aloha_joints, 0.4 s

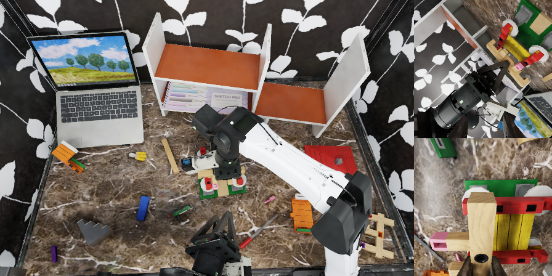R joints 44 118 112 -80 -2 -51, 289 -14 149, 2 7 -100, 100 10 2, 18. L joints -92 76 55 -30 -63 81, 140 -1 238, 88 -32 -36, -5 69 -73, 37. Camera 22 40 818, 49 -2 -87, -3 -100 1
[-1.614, 1.331, 0.962, -0.531, -1.104, 1.420, 0.39, 0.773, 2.056, 1.948, -1.399, -0.041, -0.896, 0.19]

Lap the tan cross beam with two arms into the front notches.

[-1.614, 1.331, 0.963, -0.531, -1.104, 1.420, 0.40, 0.771, 2.074, 1.877, -1.364, -0.006, -0.921, 0.02]
